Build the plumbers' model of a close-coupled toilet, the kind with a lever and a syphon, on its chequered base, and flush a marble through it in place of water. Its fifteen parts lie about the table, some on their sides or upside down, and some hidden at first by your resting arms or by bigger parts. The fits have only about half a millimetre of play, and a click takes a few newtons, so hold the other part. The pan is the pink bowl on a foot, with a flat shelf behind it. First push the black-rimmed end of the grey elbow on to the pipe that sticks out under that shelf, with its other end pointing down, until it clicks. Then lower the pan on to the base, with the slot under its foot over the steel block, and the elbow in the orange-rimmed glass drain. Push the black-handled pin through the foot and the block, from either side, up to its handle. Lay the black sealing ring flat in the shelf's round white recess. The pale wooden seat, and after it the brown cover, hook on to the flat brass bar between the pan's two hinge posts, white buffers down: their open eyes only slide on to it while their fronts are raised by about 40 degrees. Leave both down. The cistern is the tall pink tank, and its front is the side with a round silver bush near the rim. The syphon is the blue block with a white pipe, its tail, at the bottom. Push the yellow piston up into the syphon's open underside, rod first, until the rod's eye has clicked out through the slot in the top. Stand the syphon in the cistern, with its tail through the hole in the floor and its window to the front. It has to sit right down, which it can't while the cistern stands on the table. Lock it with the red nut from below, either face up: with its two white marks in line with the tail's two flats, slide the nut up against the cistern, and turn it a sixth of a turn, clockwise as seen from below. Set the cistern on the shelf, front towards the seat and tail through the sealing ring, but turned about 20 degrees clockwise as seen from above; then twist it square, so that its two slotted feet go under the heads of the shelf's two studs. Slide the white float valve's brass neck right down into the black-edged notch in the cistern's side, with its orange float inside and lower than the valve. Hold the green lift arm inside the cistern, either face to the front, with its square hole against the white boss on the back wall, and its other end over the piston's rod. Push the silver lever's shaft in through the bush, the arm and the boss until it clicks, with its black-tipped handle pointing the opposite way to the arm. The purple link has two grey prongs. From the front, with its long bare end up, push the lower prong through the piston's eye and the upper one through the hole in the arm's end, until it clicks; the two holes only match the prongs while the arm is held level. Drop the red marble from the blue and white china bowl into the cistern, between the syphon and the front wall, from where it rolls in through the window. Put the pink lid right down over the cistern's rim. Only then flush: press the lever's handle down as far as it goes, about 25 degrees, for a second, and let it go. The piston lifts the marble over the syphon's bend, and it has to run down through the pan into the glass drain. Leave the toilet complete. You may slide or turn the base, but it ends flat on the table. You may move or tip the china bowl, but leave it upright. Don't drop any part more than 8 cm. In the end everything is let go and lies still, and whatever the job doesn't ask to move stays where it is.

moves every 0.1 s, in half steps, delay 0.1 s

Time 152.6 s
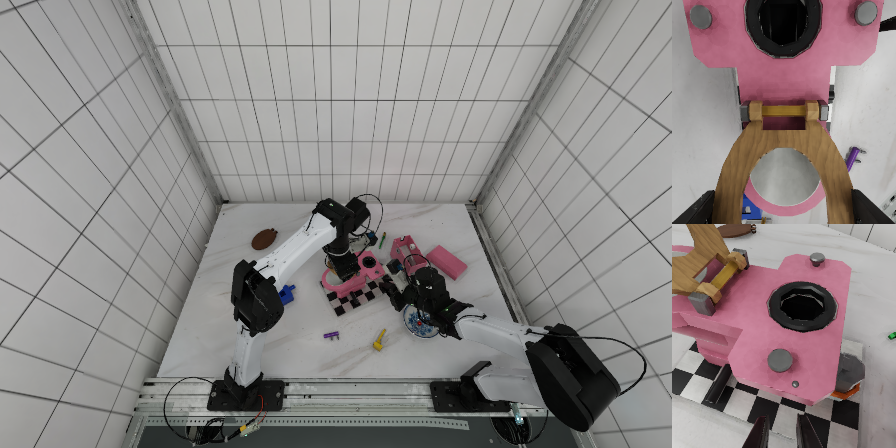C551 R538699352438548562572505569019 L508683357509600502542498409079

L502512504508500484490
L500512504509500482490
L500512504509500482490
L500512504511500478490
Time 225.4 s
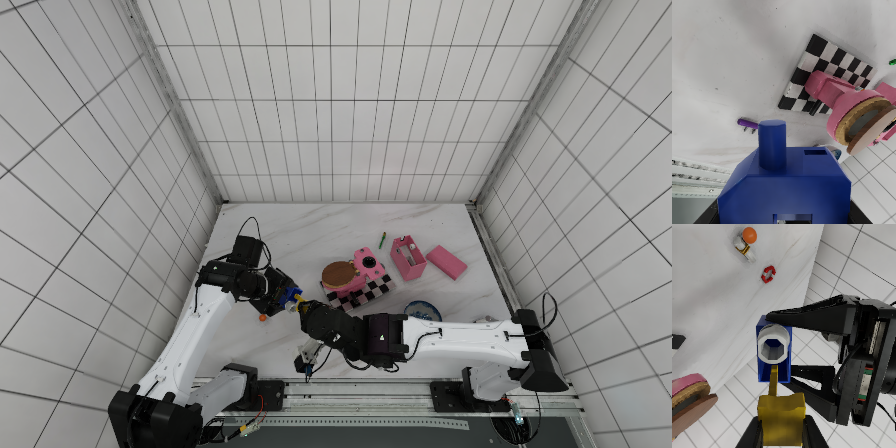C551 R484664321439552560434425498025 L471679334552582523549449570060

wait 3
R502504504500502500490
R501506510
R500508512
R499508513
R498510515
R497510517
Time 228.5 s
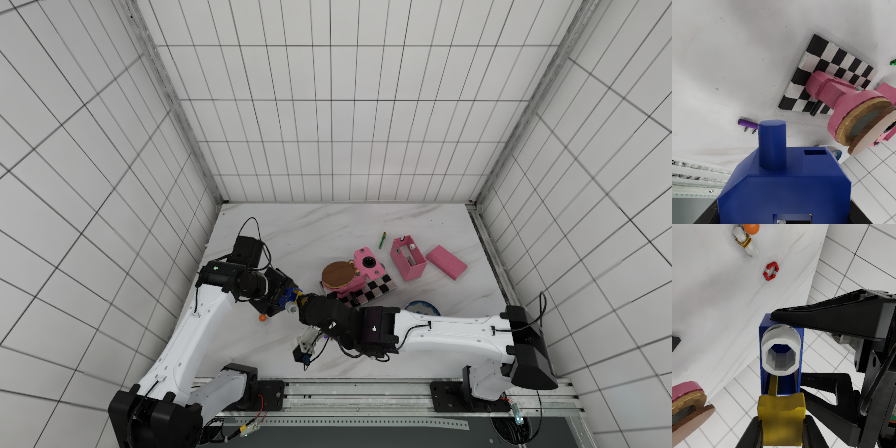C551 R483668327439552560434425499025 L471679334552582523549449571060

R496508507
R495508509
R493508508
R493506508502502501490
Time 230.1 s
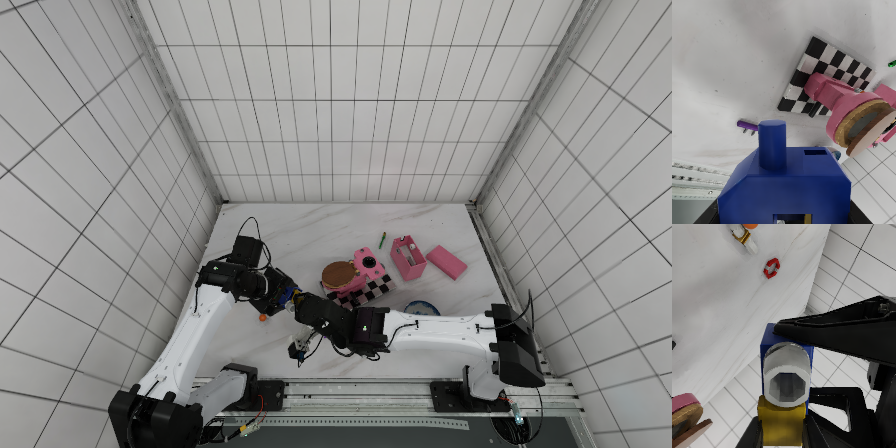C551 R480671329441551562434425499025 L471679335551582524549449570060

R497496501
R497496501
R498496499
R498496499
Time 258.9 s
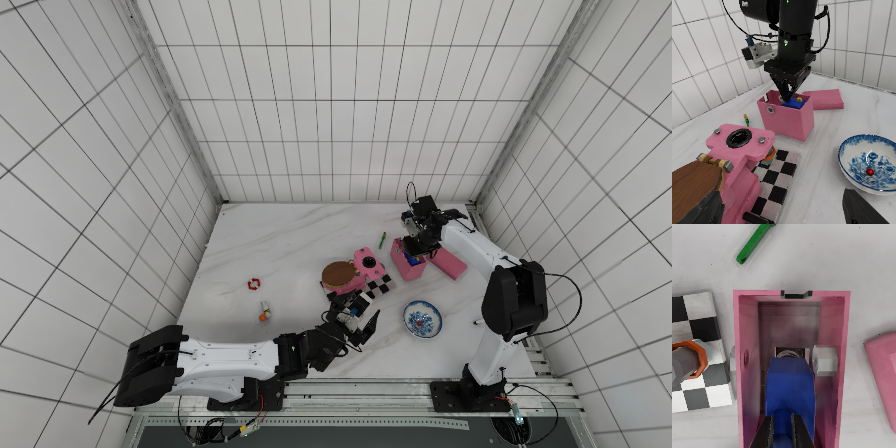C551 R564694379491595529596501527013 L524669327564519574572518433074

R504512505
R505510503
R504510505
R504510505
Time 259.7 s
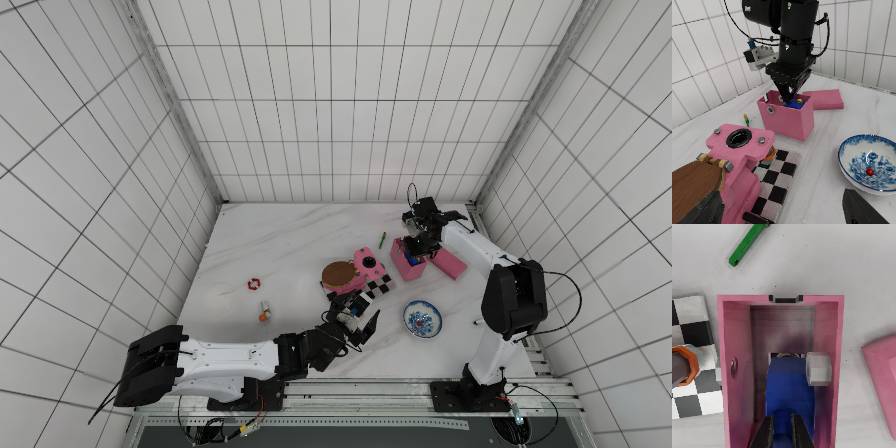C551 R565696380491595530596501527013 L524669327564519574572518433074

R500514500
R498516499
R496516500
R496518500
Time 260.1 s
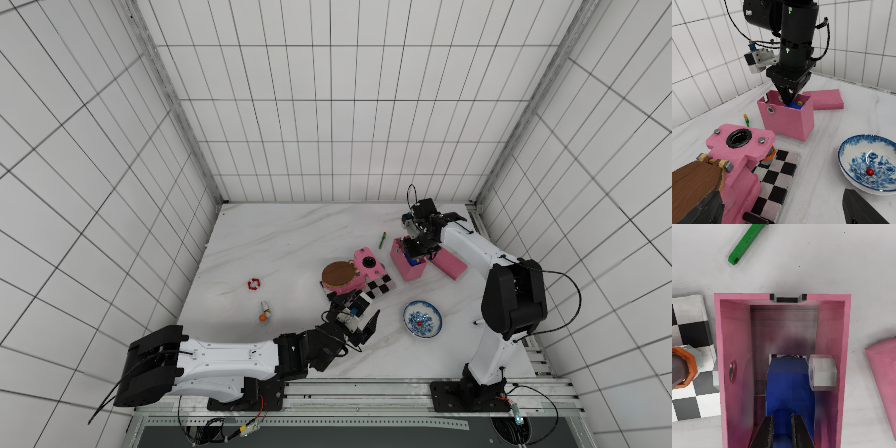C551 R565698380491595530596501527013 L524669327564519574572518433074

R496516500
R497516498
R497516498
R497518498
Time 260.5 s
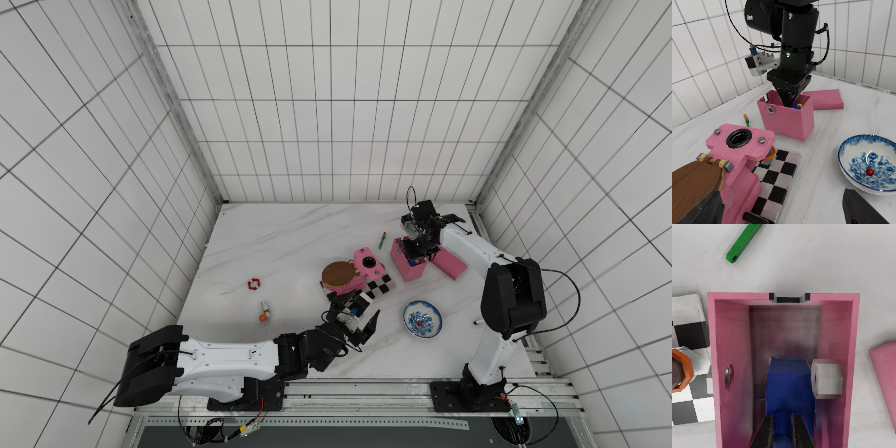C551 R565700380490595530596501527013 L524669327564519574572518433074

R497518498
R497514498
R497508498
R497506498
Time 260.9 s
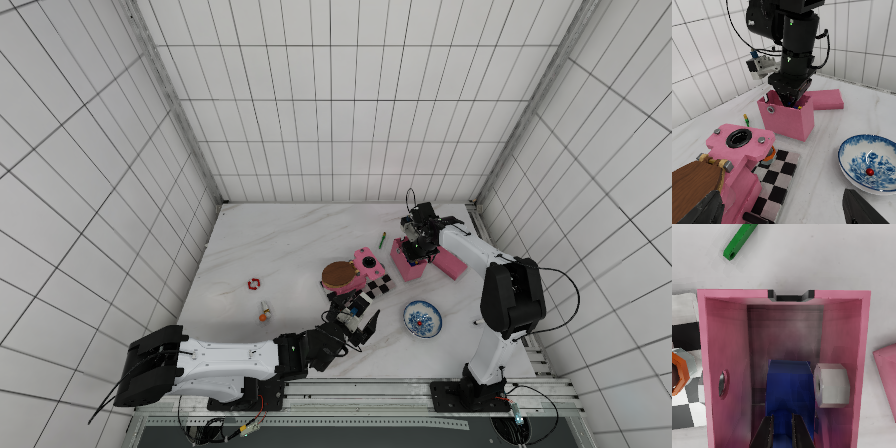C551 R565702380490595530596501527013 L524669327564519574572518433074

R497504498
R497504498
R498504499
R498504499
R500500500
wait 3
R500500500500500500514 L474510512495504513494
R500500500500500500506 L450518526489510526494
L448520525489510526500
L443536522486514538500
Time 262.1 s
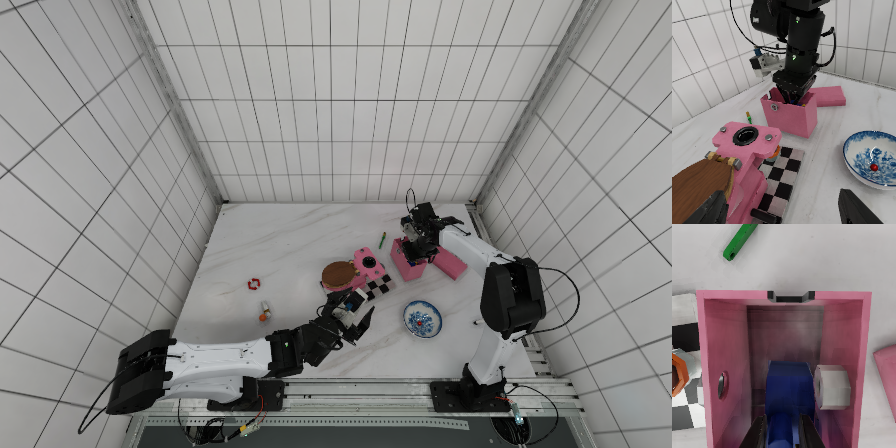C551 R565702380490595530596501527020 L519668330564522574571518432069

L446556516482522550500
L455556513483518544500
R500476500 L453552509483520544500
R500460500 L458552500483524541500
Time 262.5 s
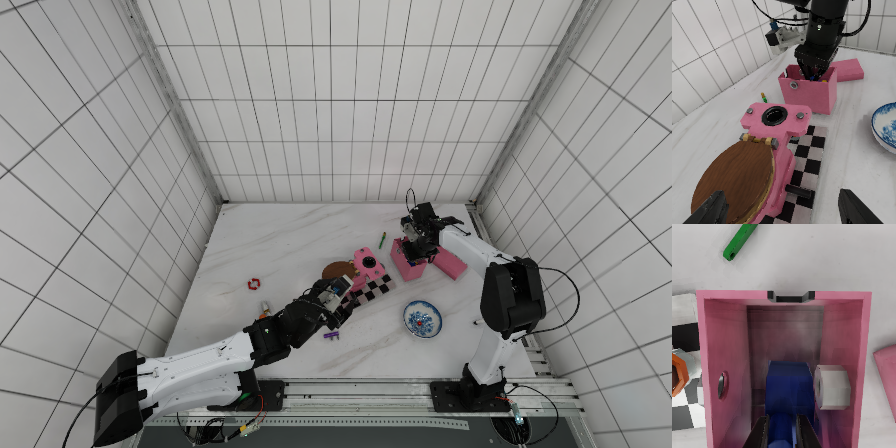C551 R565702380490595530596501527018 L510670335563535570566524429069

R500446500 L454548507483522541500
R499450502 L468536499487518529500
R501454498 L476534493487518525500
R501458494 L476532493488516523500
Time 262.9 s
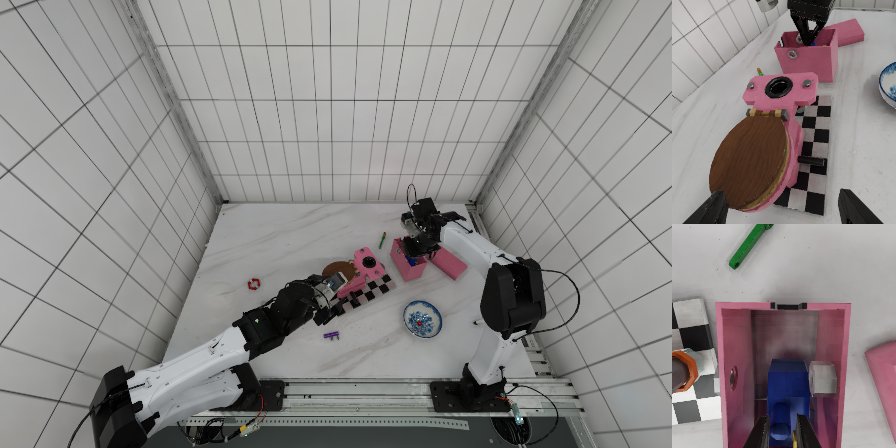C551 R565698380490595530596501527018 L504675337561548563557529423069

R500454496 L472524500489512522500
R501454498 L477518500491510518500
R500458496 L482518499492510516500
R500460496 L482520499492510516500
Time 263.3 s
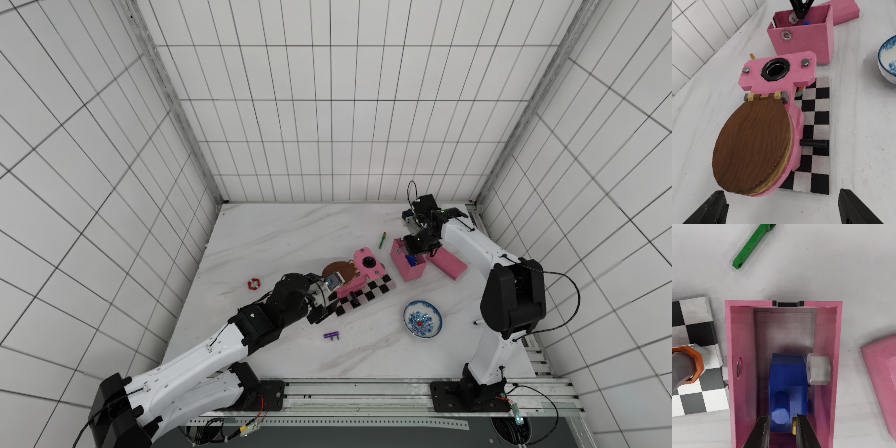C551 R565694380491595529596501527018 L501677338560555559551530420069

R499458497 L481522500492508516500
R500456500 L481520500491508515500
R500460500 L487520499493508512500
R499468497 L492516498494506510500
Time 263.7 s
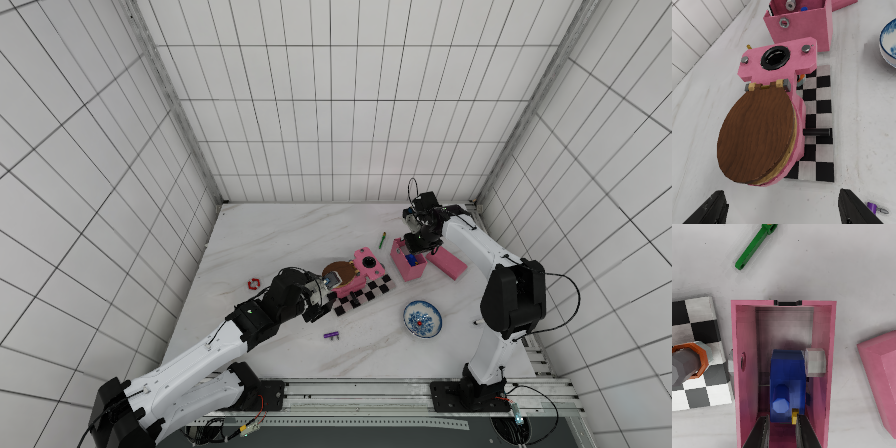C551 R565692380491595529596501527018 L498678339558559556548531418069

R500474496 L496514495493504508500
R499474497 L498514496494504506500
R500474500 L497512498495502504500
R500474500 L497510498495502504500
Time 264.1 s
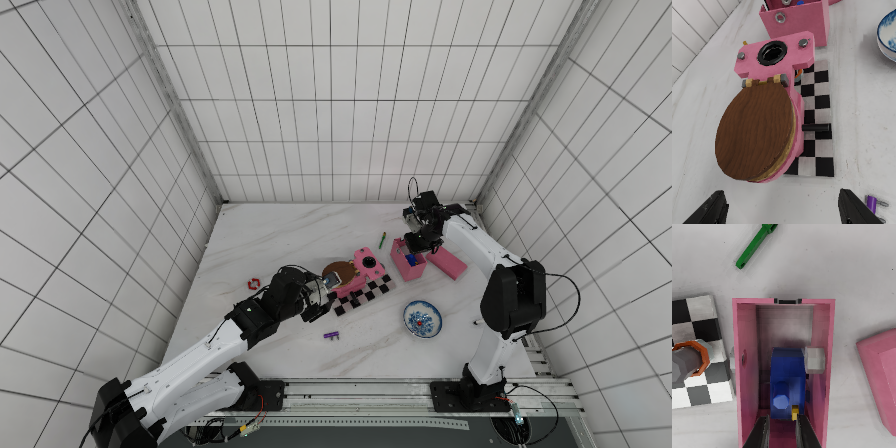C551 R565691380491596528596501527018 L498679338558561554546531417069

R500476500 L497510498
R500482500 L498506499
R500484500
R500486500
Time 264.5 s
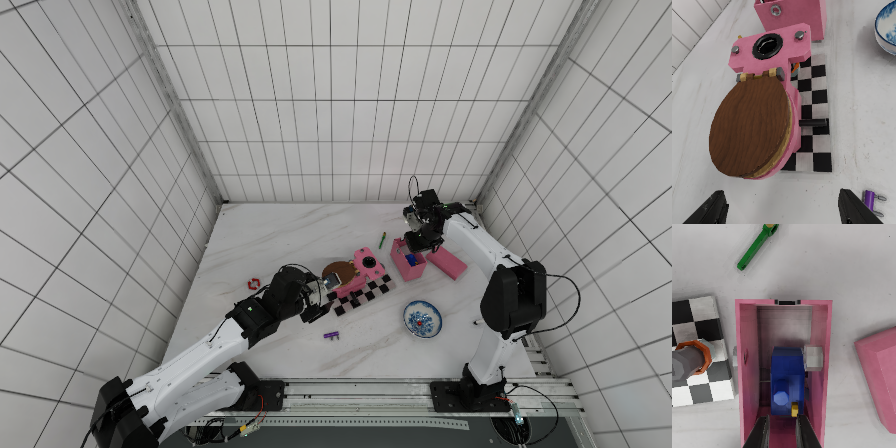C551 R565690380491595528596501527018 L497680338557563553544530416069

R500488500
R500494500
hold
hold
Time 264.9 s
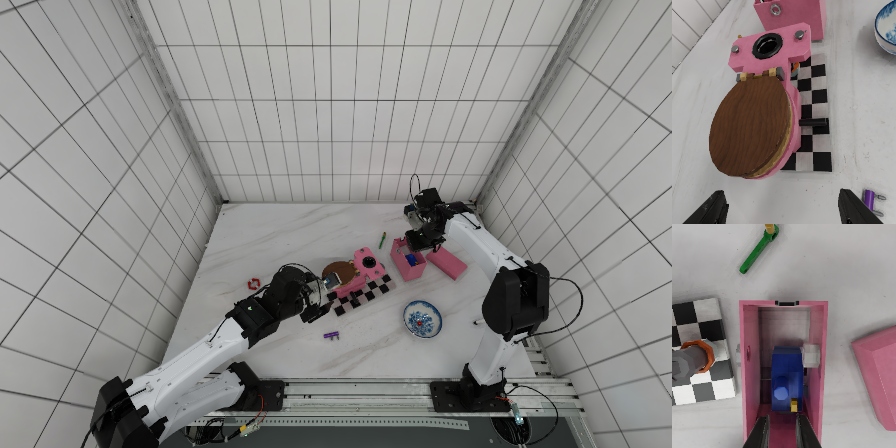C551 R565688380490595530596501527018 L497680338557563552544530416069

hold
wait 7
R502506497516500505540 L474510512496504514500
R502510492529500510540 L446520524491510527500
R502506492529500510540 L451520520489512526500
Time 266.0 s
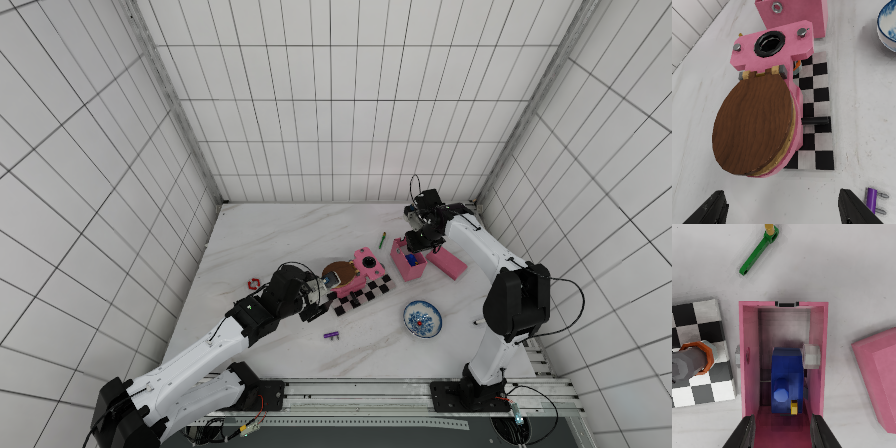C551 R565689378490594532596501527046 L495680340555565553544531416069

R500490507541500513534 L448530509485520533500
R495488520551500516525 L443538501480526537500
R496496514540500515508 L453534497483522532500
R497492517544500517500 L446538500482524534500
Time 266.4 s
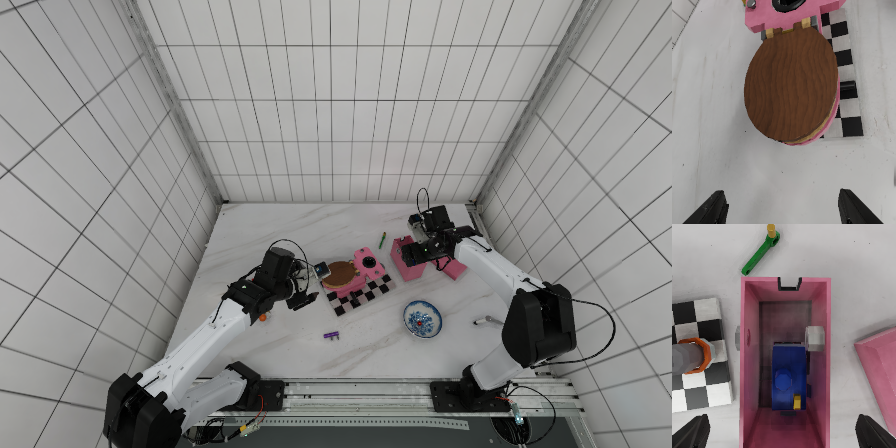C551 R566692374486588545596501528090 L485682346546575547537532413069

R497486524551500519500 L441540497478528536500
R500492516542500516500 L450532498481522531500
R500484516546500516500 L444534499480522533500
R498478522552500517500 L440536495478526536500
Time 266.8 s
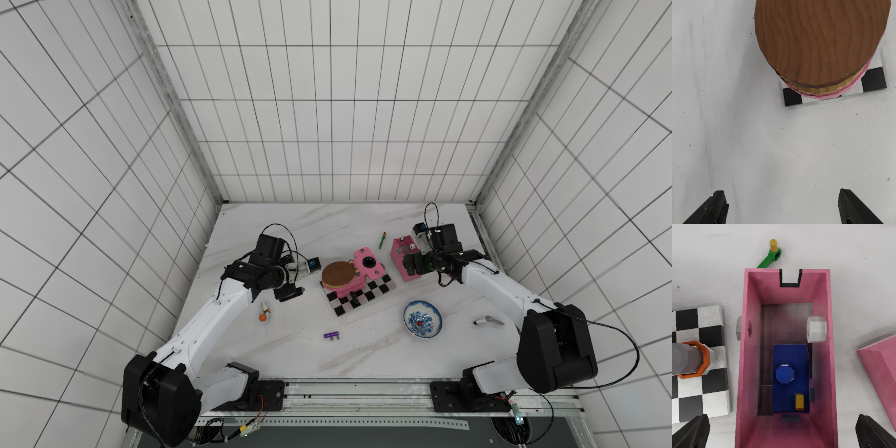C551 R567694372481578559596502528090 L476686350537585538526530408069

R500484516543500514500 L448532497480520530500
R501480514546500516500 L442536500479520534500
R500474519554500519500 L433538499478522540500
R502480513546500516500 L441530497480518533500
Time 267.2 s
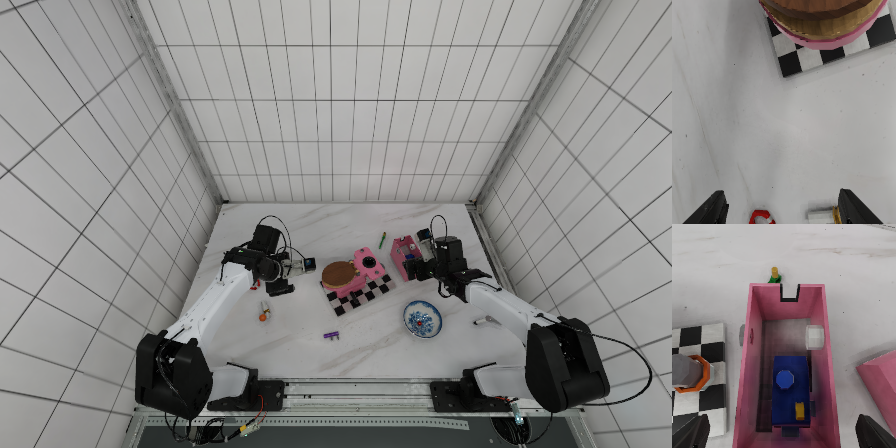C551 R567696372476565572596503529090 L468690353528592529514526404069

R502478513548500517500 L433532499478518536500
R500468516556500520500 L427534498475520541500
R500472512548500517500 L439530496479516534500
R501494510548500517500 L437532497478516536500
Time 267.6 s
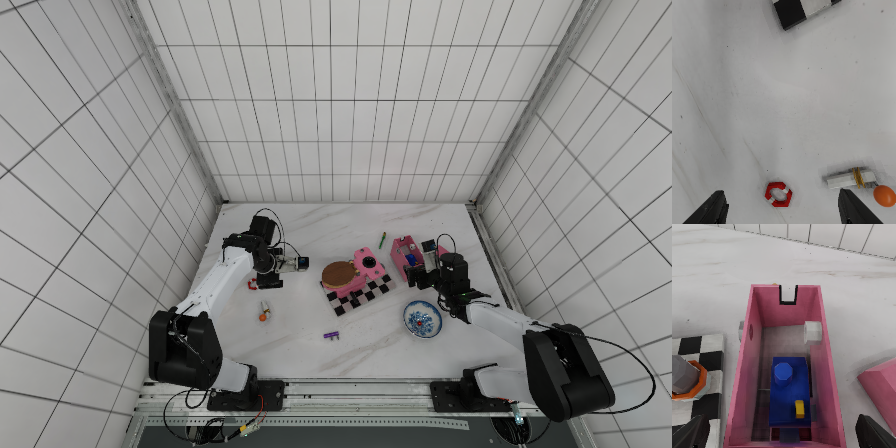C551 R568699370473550582596503529090 L459693357514597522503522402069

R501510514551500519500 L432532492477516538500
R502530508545502518500 L435526496478516536500
R503502507538502514500 L430538500476516537500
R498442520541500513500 L428544499475516538500
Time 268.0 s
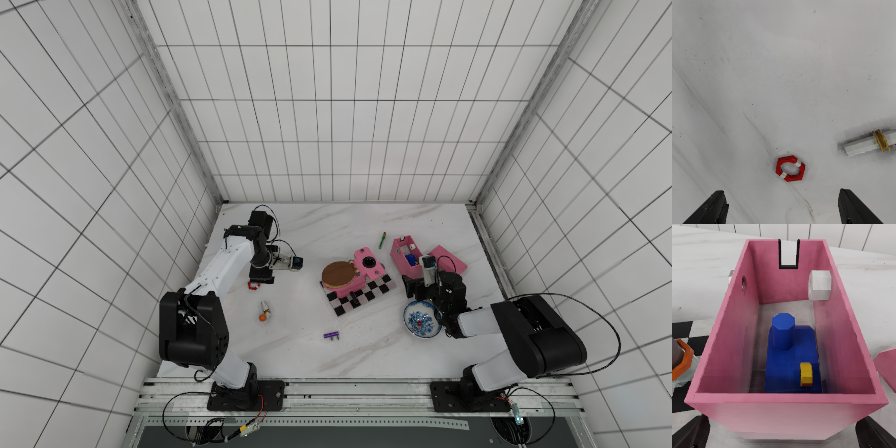C551 R568711368471540587595505530090 L450697361500599516494516402069

R498430520534500509500 L435544496476514537500
R501458510521500508500 L442544491479514532500
R502476504511500504500 L452538490482512526500
R503484502509500505500 L460536492484510523500
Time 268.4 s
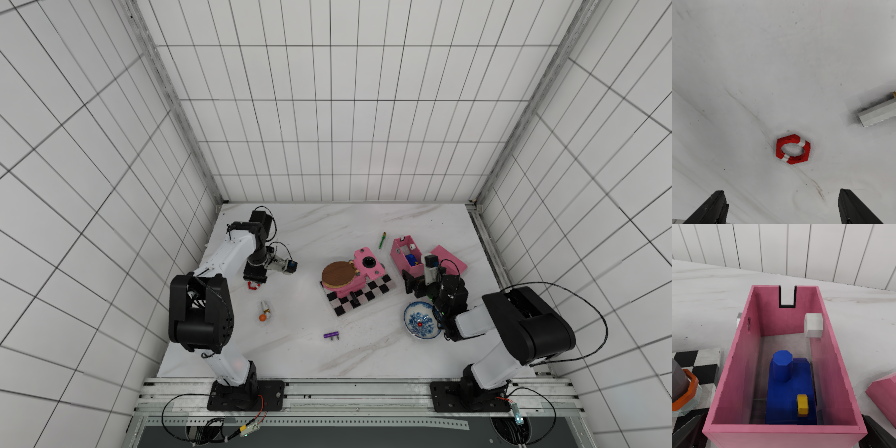C551 R568705371470527591595504530090 L441703363487599509486507401069

R503492499 L466536491484508519500
L471532490485506517500
R501504498 L475526487487506513500
R501508498 L476524486487504513500
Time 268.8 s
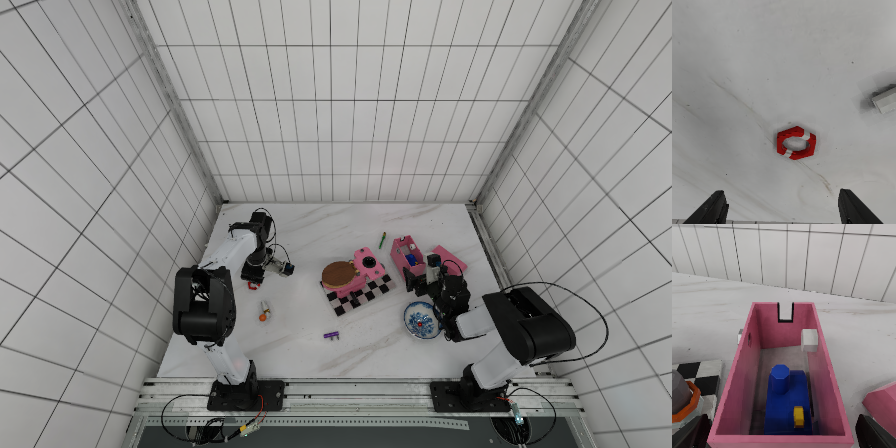C551 R568702371469522593595504530090 L437706365480598507482504402069

R501510498 L479526485486504512500
R501510498 L480528483486504512500
R501506498 L481528481486504512500
L484520481488502509500
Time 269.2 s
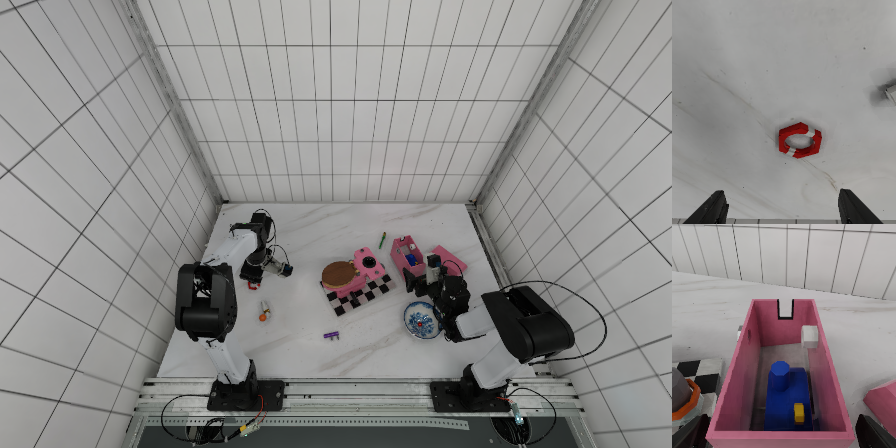C551 R568703371469523592595505530090 L435709366477597507481502402069

L488518477486502508500
L490516473485502505500
L492516474485502505500
L492516474485500505500
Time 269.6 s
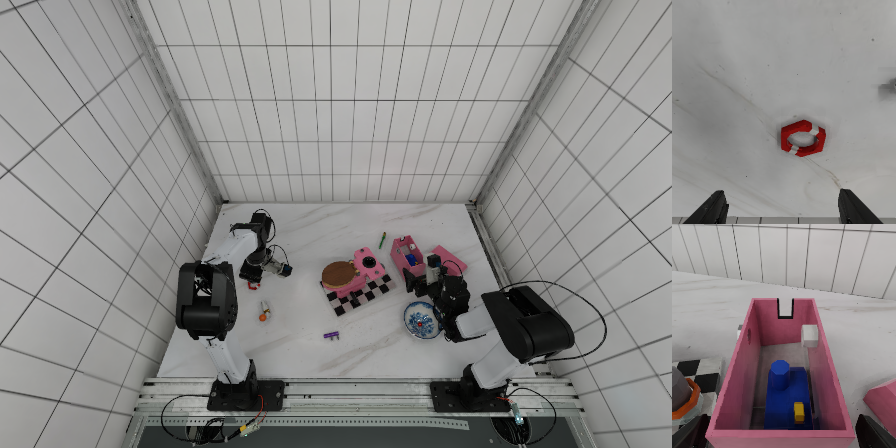C551 R568703371469523592595505530090 L434709367475597507480502402069

L492516474488500504500
L494514475488500504500
L496508476491500504500
L496508479492500502500
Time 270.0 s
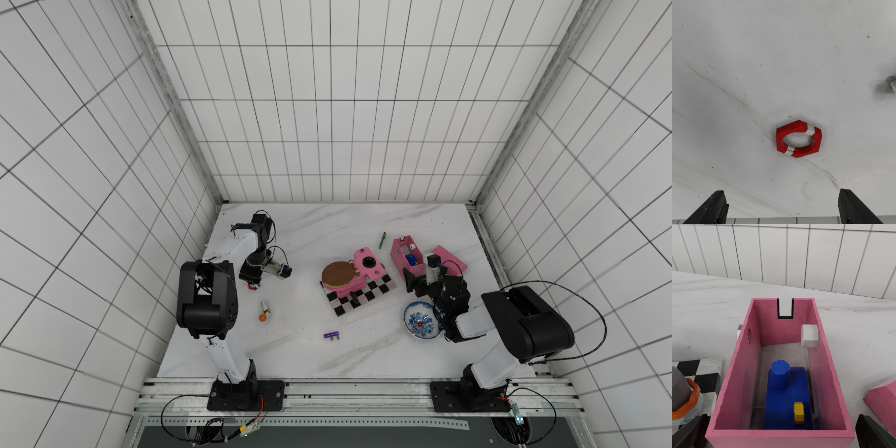C551 R568703371469523592595505530090 L433710366474596505480499402069

L499508483493500500500
L501504491
hold
hold
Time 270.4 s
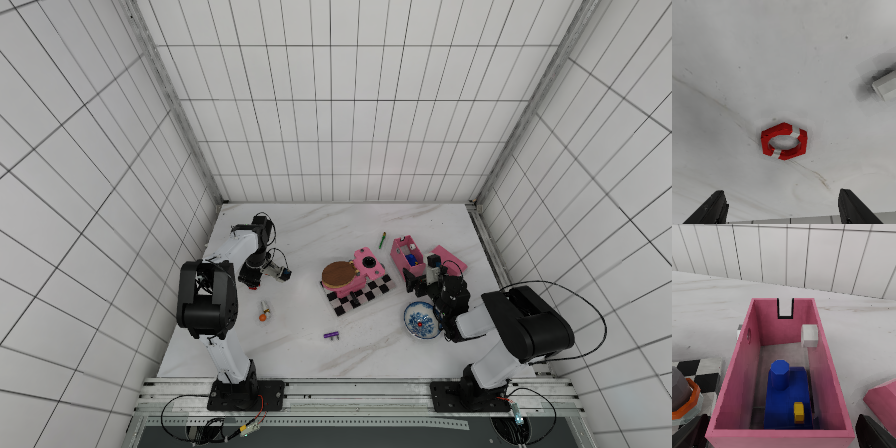C551 R568703371469523592595505530090 L433711363473596501480496402069

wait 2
R493512512 L496522502
R488520523 L492538502
R484520530501500498500 L491548504503500499500
R485498537507500500500 L493542512507502500500
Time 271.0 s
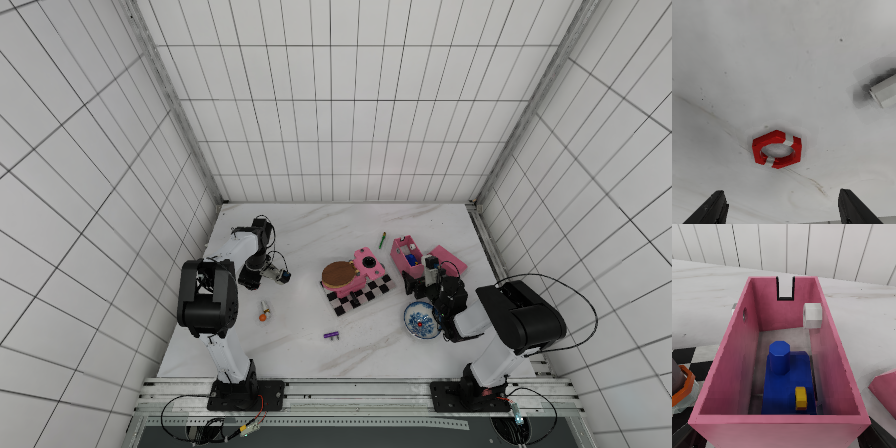C551 R568709371470528591595506530090 L432714362473596499480493402069

R484480539513500501500 L495530520510502499500
R484480535513500501500 L496522523510502499500
R485484528511500502500 L497518521510500499500
R487482522509498501500 L498512515507500500500
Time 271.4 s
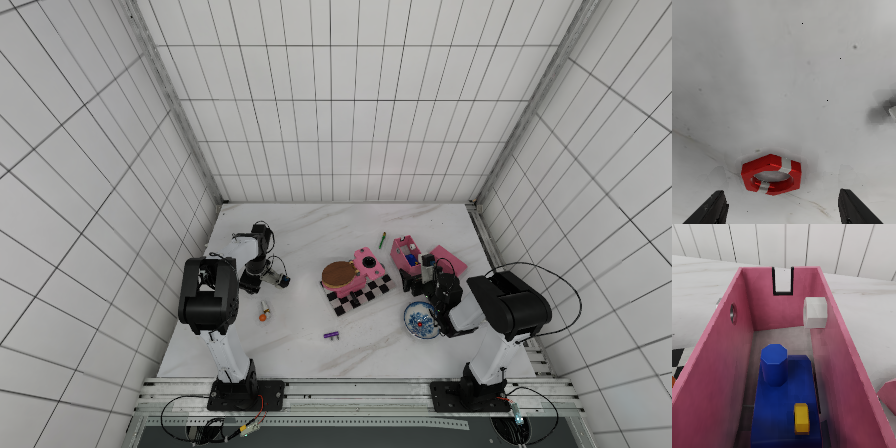C551 R567711375470528591595505530090 L431720362473596500480494402069

R487480522511498502500 L499512513
R485482521511498502500 L498514515
R484488523509498501500 L497518512
R485486521509498501500 L498516511
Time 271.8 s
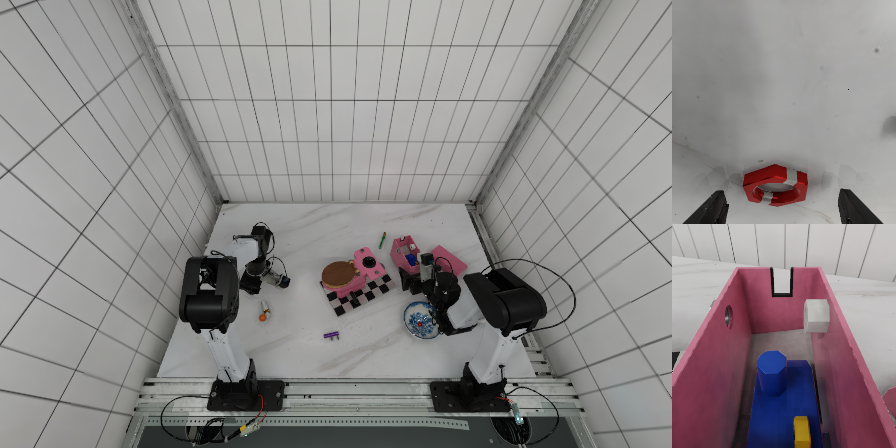C551 R567712377470528591595505530090 L431722362473596501480495402069

R486482520509498501500 L498510511
R485478517509498501500 L500504512
R487480513509498501500 L500500512
R487480513509498501500 L499500509
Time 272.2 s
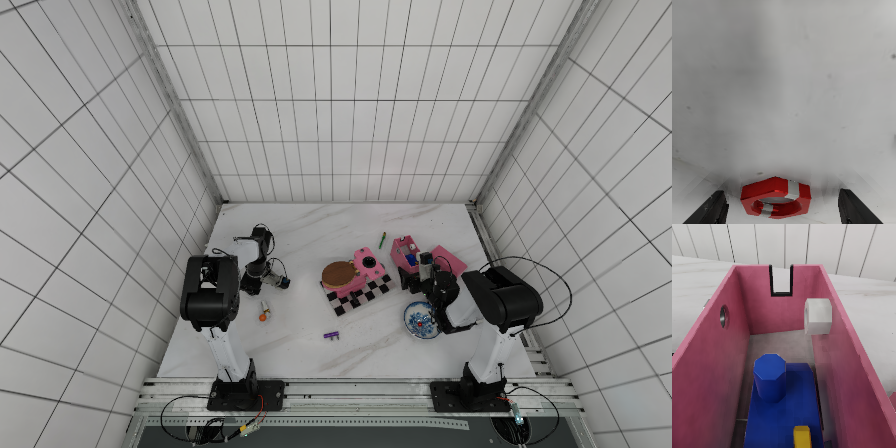C551 R567712378470528591595505530090 L430724363473596501480495402069

R488482512509500501500 L500500507
R487482511509498501500 L500500507
R489484510507500500500 L500500507
R496488507 L500500504
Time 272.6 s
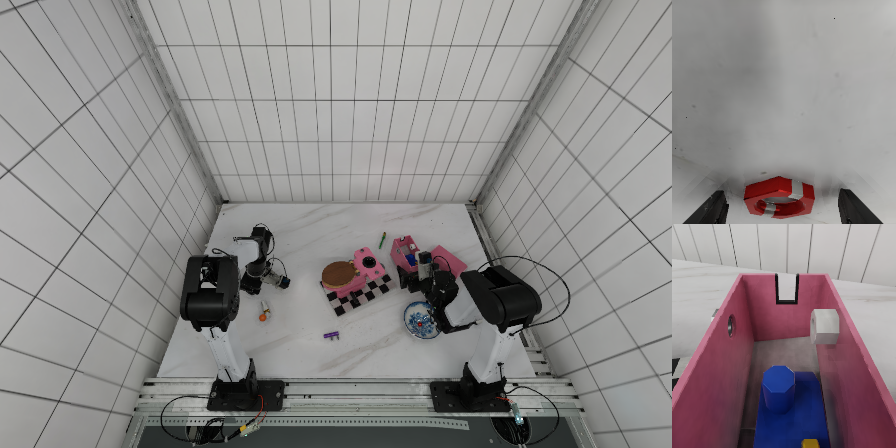C551 R565711379469526592595505531090 L430724363473596502480496402069

R500494504
hold
hold
hold
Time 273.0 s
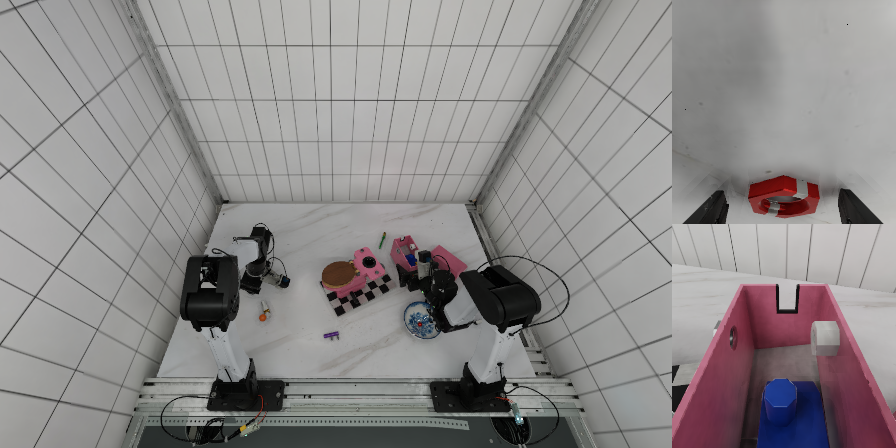C551 R565710379470524592595504530090 L430724364473596503480497402069

hold
R500498500500498500460 L501500498500500500460
R500498500500500500460 L501500498500500500460
R498500499500498500460 L500500500500500500460
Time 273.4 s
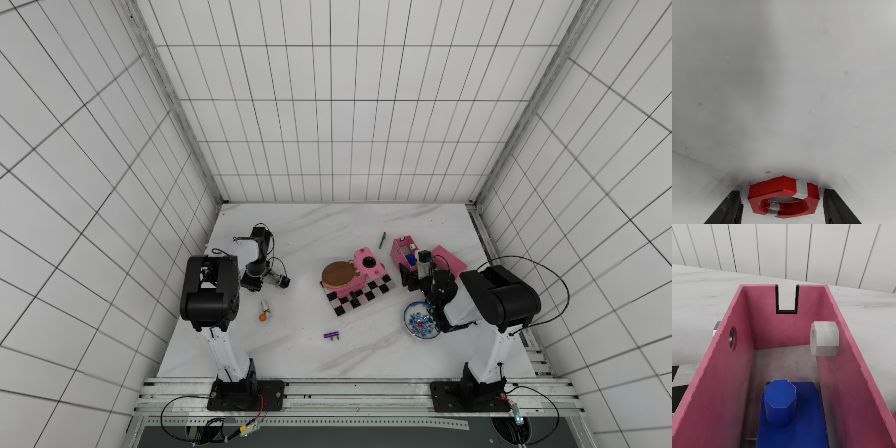C551 R565710379470524592595504530068 L430724364473596503480497402045

R498500499500498500460 L500500500500500500462
R498500499500498500460 L500500500500500500462
R500500500500500500460 L500500500500500500462
hold
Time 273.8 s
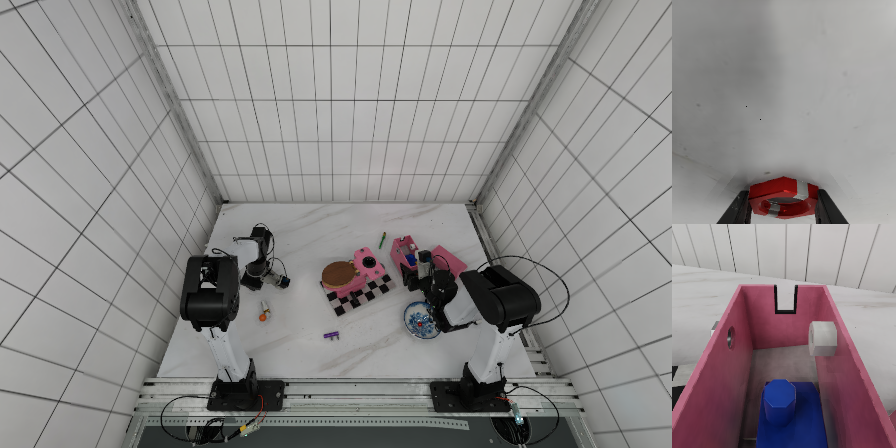C551 R565710379470524592595504530063 L430724364473596503480497402040

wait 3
R502466501 L510470515505498499490
R504432500 L516442531512496496490
R502404501501498503490 L527440556523492493490
R500384507506496506490 L535446577534486490490
R495390513506494506490 L540462578537484489490
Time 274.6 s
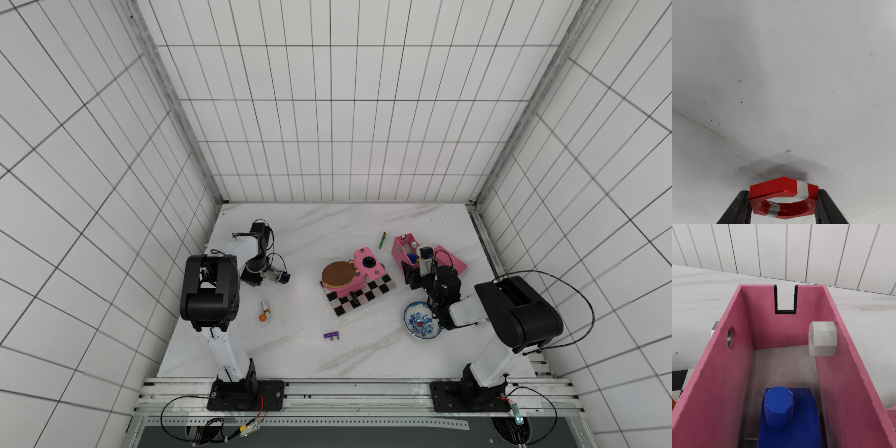C551 R565703378470527591595505530063 L431720368473596506481501402040

R493394515504490509490 L547468582539484486490
R495396513503490511490 L547468589540482484490
R496388511503488511490 L550468595541482483490
R493378512506488513490 L552468599542482481490
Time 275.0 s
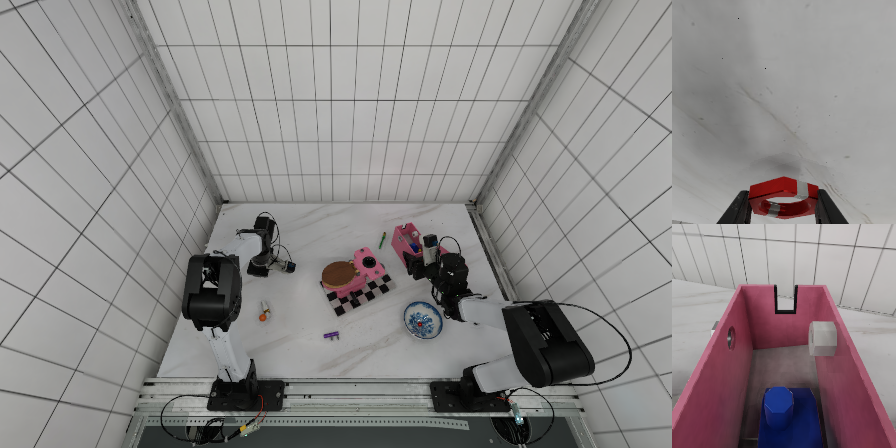C551 R564691380465528589594507534063 L436717376476596517488515402040

R491370511508486514490 L555468596541484478490
R491368511510486515490 L556466594542484476490
R490368508509486517490 L557462595543484475490
R491366507509486517490 L561458597543484475490
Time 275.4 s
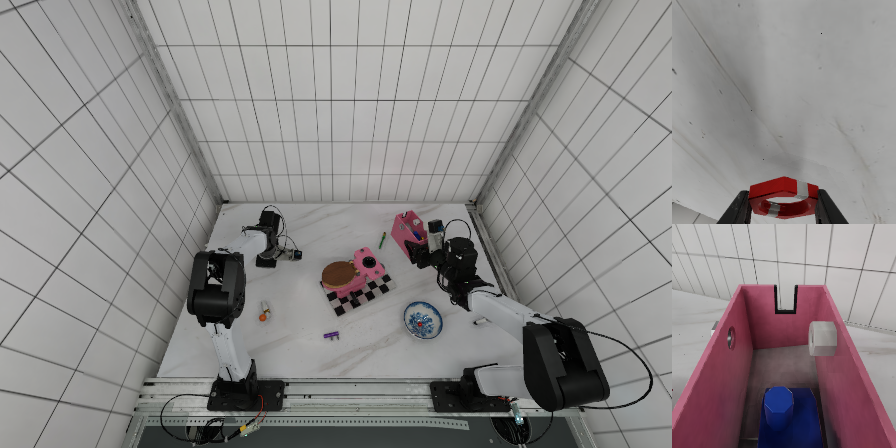C551 R563677381459528587591511540063 L442716387481594530496530405040

R491362504510486515490 L562454598543484475490
R492358502510486515490 L565450597543486472490
R490354501511486516490 L566446596544486470490
R491356499511486516490 L567444591542488469490
